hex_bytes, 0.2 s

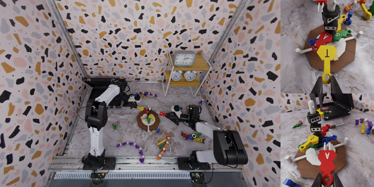R 215 757 419, -88 33 36, 39 4 92, 15. L -19 739 483, 69 70 -19, -30 4 -95, 14. Camera 879, 2 77 64, 100 -2 0

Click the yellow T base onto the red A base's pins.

8037AC8428168317F8FFF8218008227E0804824FFF
